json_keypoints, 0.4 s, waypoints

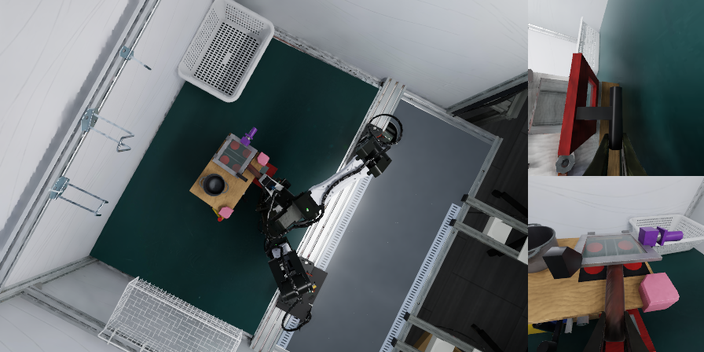R 314 5 205, 89 -23 -39, -25 -97 -1, 17. L 282 39 50, 60 -74 -31, -40 6 -92, 14. Camera 286 43 1378, 2 -4 -100, -89 -46 0
{"right": {"points": [206.4, 33.0, 251.5, 318.1, 22.9, 205.3, 308.9, -12.4, 205.0]}, "left": {"points": [210.5, 127.6, 86.2, 275.4, 39.6, 33.9, 288.9, 37.6, 65.1]}}

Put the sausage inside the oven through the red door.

{"right": {"points": [140.0, 30.7, 260.3, 248.1, 10.8, 211.2, 242.7, -8.4, 211.1]}, "left": {"points": [210.6, 127.7, 86.2, 275.8, 39.6, 34.6, 288.8, 37.8, 64.5]}}
